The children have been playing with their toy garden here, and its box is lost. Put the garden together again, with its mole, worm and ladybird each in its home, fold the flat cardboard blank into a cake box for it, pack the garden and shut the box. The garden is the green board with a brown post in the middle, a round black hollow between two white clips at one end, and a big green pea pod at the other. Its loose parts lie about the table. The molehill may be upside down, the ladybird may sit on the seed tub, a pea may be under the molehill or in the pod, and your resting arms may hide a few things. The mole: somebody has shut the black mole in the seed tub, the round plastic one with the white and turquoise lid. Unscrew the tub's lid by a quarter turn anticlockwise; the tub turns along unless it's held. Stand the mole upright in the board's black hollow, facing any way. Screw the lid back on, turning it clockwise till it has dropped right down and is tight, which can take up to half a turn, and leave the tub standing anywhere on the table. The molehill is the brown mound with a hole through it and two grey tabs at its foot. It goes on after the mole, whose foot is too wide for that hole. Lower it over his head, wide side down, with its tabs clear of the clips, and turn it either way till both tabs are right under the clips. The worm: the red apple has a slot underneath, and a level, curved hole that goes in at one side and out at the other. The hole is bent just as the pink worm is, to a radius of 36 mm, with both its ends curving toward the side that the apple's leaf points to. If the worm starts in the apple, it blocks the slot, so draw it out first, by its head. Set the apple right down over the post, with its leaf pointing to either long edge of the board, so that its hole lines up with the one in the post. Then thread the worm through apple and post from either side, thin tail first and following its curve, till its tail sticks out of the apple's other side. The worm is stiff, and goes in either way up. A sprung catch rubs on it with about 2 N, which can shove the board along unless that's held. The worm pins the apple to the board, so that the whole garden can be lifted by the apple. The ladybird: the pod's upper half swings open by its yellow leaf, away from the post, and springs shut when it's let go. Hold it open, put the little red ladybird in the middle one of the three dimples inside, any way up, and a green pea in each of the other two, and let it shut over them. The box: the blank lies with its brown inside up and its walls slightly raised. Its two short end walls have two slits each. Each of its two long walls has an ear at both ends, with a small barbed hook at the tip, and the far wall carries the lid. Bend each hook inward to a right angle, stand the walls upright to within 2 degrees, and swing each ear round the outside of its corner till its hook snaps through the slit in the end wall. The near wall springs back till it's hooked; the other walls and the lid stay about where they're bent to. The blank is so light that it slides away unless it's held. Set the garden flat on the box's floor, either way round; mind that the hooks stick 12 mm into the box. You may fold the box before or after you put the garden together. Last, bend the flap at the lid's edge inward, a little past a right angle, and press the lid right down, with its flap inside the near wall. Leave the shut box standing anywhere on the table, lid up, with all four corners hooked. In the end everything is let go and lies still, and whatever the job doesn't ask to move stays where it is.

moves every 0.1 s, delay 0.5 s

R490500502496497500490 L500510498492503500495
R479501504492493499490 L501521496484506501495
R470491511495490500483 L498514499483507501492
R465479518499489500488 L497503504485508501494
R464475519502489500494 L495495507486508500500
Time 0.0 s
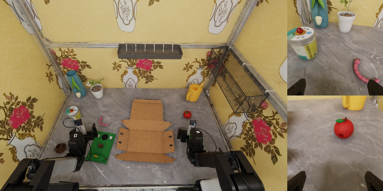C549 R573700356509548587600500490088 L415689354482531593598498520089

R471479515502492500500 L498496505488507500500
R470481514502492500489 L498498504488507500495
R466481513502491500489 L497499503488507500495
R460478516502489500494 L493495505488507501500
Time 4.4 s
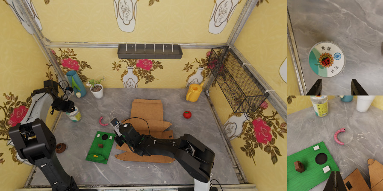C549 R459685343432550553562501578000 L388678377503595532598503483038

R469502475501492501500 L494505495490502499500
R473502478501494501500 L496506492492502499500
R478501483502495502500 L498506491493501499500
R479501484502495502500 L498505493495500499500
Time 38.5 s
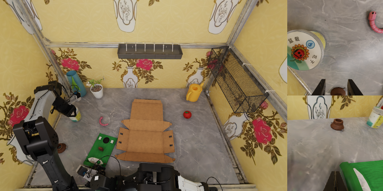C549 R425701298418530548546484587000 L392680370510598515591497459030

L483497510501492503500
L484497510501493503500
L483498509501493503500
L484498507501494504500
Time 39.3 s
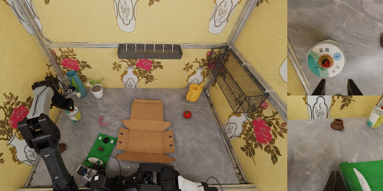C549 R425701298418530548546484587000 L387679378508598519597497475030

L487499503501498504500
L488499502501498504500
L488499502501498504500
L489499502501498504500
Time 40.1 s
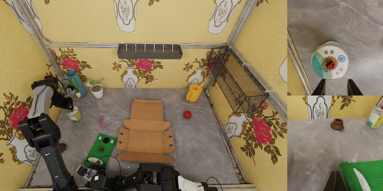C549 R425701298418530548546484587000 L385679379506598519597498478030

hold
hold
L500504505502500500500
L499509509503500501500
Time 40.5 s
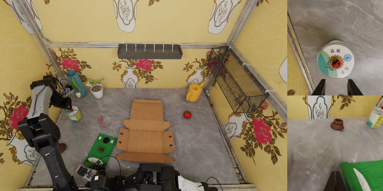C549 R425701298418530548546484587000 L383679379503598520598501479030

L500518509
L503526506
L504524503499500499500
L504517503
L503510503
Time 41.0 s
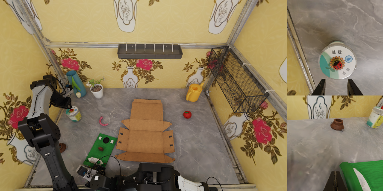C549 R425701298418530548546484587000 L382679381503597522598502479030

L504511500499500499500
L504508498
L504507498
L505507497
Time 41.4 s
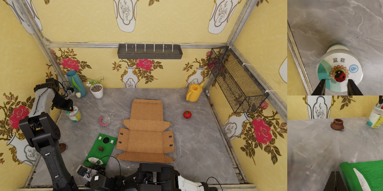C549 R425701298418530548546484587000 L382686382503598522598502479030

L505507497
L505507497
L505507496
L504506497498501499479
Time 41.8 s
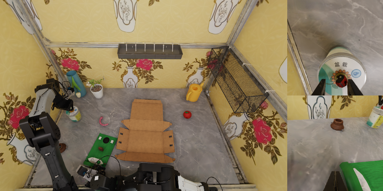C549 R425701298418529548546484587000 L382687382502597523598502480030

L504504497498501499479
L502498500500501500488
L502498501500501500494
L502498501500501500494
L502498501500500500494
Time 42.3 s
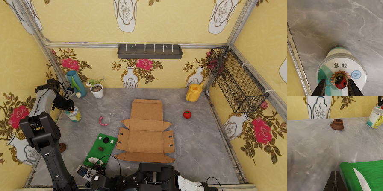C549 R425701298418529548546484587000 L382689381503598521598501480021

L501498500
hold
L500489498499500500490
L500480497
L499480499500500500504
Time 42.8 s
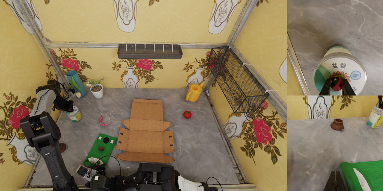C549 R425701298418529548546484587000 L383689382503598521598501480016

L499487498
L500497497
L500502497498500499490
L500503497
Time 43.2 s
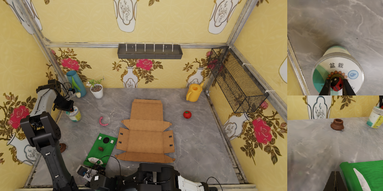C549 R425701298418529548546484587000 L383686382503598521598501479016

L499501498499500500504
hold
hold
L499501500500500500490
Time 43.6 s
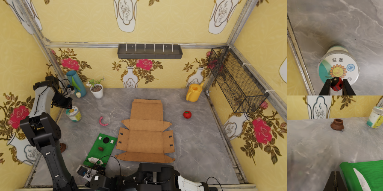C549 R425701298418529548546484587000 L383683382503598521598501479016

hold
L505496491499507500504
L512493481498515500500
L520488470497521500500
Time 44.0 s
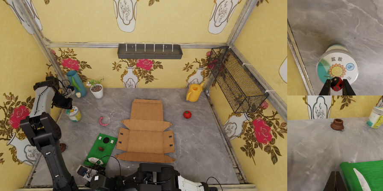C549 R425701298418529548546484587000 L383683382504598520598501479016

L527480462497524500490
L523473472501520500490
L525473472502521499504
L526480468501522498500
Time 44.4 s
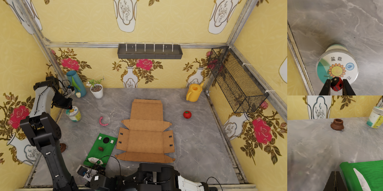C549 R425701298418529548546484587000 L383684380504598518597500475016

L523488471499518498500
L525488470499519498490
L527487468500521498490
L523489471500518498504
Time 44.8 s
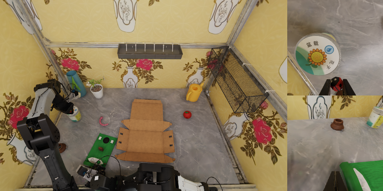C549 R425701298418529548546484587000 L389681371507599513590500457016

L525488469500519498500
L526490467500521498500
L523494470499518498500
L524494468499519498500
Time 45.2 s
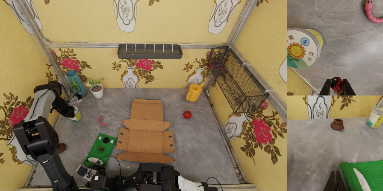C549 R425701298418529548546484587000 L396680362510599507581496441016

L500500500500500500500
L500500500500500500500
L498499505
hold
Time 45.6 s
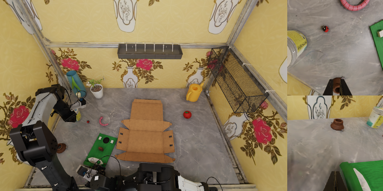C549 R425701298418529548546484587000 L402679353511599502569494427008

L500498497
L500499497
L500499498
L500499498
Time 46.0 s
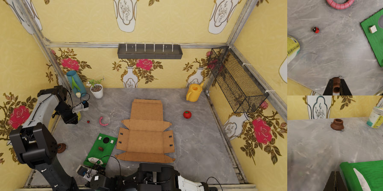C549 R425701298418529548546484587000 L404679353511599502565494424008

L500499498
L501508509501500502509
L502518521502501505509
L500518521502501505505
L503528526500502505509
L504532528499502505509
L504533530499503506505
L502522524501502505500
L501515523503501504509
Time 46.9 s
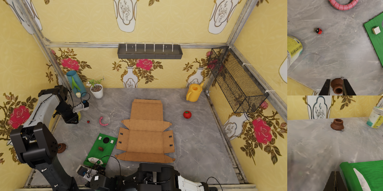C549 R425701298418529548546484587000 L404682356509600503565497424017

L500511521503501504509
L501514522502501504505
L502516520501501503500
L502514516501501503500
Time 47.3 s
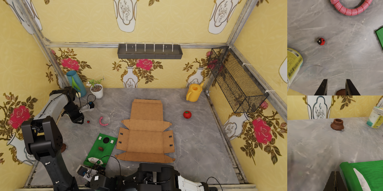C549 R425701298418529548546484587000 L406692362505600499562496422025

L501510515
L501508514
L501508514501501502500
L501509512
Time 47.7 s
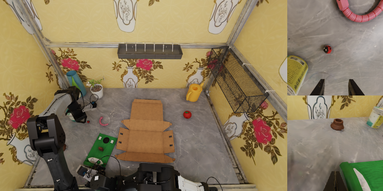C549 R425701298418529548546484587000 L406695366502600501561499421033

L501508511
L502508509
L502506508
L501504508
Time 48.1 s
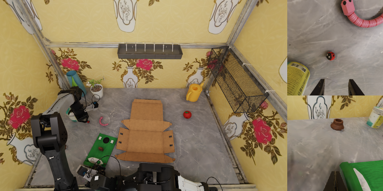C549 R425701298418529548546484587000 L407697368501600501561500421033

L501504507
L501504506
L501504506
L500504506
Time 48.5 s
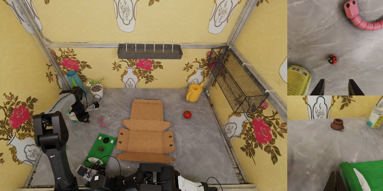C549 R425701298418529548546484587000 L407699370500600501560501420033

L500503505
L500502503
hold
hold
hold
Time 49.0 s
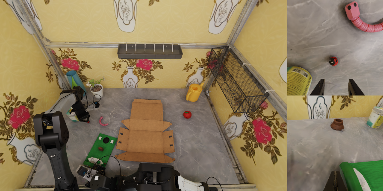C549 R425701298418529548546484587000 L407700371500600501560501420033

hold
L500507503500501501500
L501513507
L501522507
L501526505
L500519502
L500517497
L501516494
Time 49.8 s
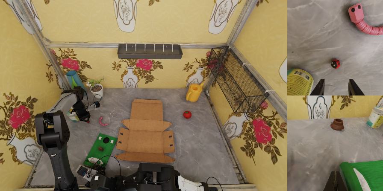C549 R425701298418529548546484587000 L407701372499600501560501420033

L501515493
L501512493498500500500
L501508494
L501507494
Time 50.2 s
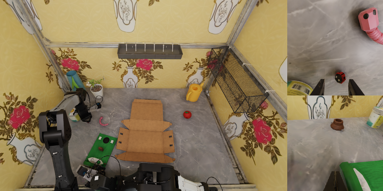C549 R425701298418529548546484587000 L407707374499600503560503420033

L500507493497500500500
L500507493497500500500
L501506493497500499500
L501505493
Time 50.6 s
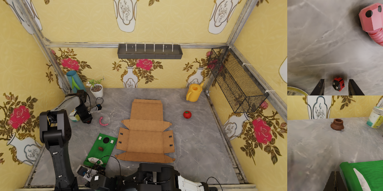C549 R425701298418529548546484587000 L408709374499600502560503420033

L500503495498500500476
L500502497499500500476
L500500499500500500487
L500500499500500500494
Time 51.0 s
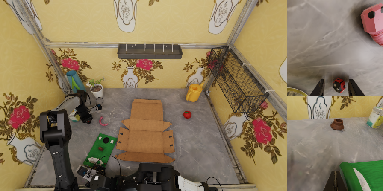C549 R425701298418529548546484587000 L408710373498600502560503420033

L500500500500500500494
L500500500500500500494
hold
hold
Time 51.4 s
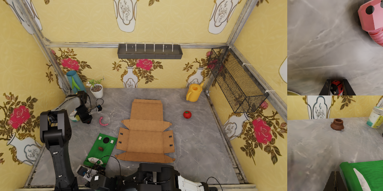C549 R425701298418529548546484587000 L408711372499600501560501420016

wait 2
L500490498499500500490
L500481497
L500480498499500500504
L500479503
L499481506
L499484505503500500490
L500488503
L500489503502500500504
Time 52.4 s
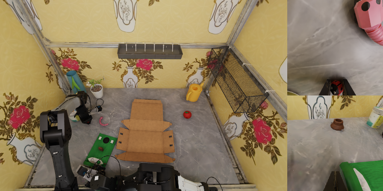C549 R425701298418529548546484587000 L408710371499600498560499420016

L500489503
L500489503
L500489504503500500490
L500490504
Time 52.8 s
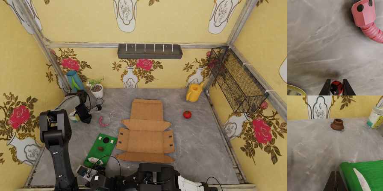C549 R425701298418529548546484587000 L408709371499600498560499420016

L500490504503500500504
L500491504
L500494503
L500498501501500500490
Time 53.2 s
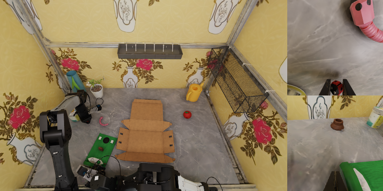C549 R425701298418529548546484587000 L408708371499600498560499420016

hold
L500501499500500500504
hold
L505500490499506499500
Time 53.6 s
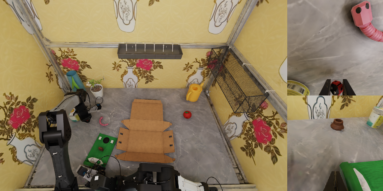C549 R425701298418529548546484587000 L408706372499600500560501420016

L511498480499512498490
L515497467497516497490
L519495462497518496504
L520496461497518495500
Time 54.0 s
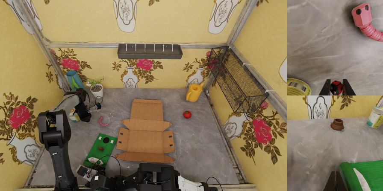C549 R425701298418529548546484587000 L408706372499600501560501420016

L515499474498514496490
L515500473497513496490
L516501469496514496504
L519500458495515496500
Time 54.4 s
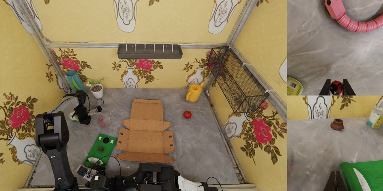C549 R425701298418529548546484587000 L411703363500600498551499414016

L516499468496513496500
L516498467496513496490
L516500464495513495490
L519501454493515495504
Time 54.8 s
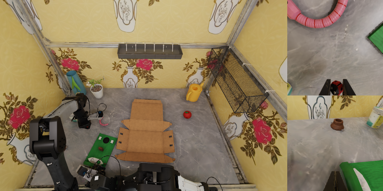C549 R425701298418529548546484587000 L415701354502600496540496408016

L517500462494513496500
L517498462494513496490
L517499459493514496490
L519499451492515495504
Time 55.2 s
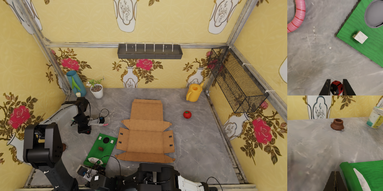C549 R425701298418529548546484587000 L419699344503600494528493404016

L516499459492513496500
L515499458492513496490
L516499457492513496490
L517500453491514496504
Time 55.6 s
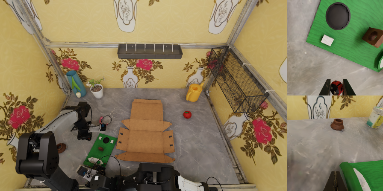C549 R425701298418529548546484587000 L424697334504600492516491402016

L515499458492512496500
L512506466493510496490
L510512471493509497490
L509514476494508497504
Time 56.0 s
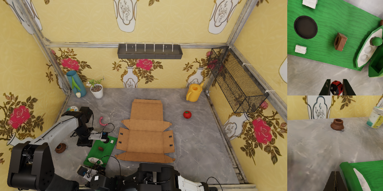C549 R425701298418529548546484587000 L429695323505599489503488401016

L507515484496506498500
L505514491497504498490
L504515494498503498490
L503512495497502498504
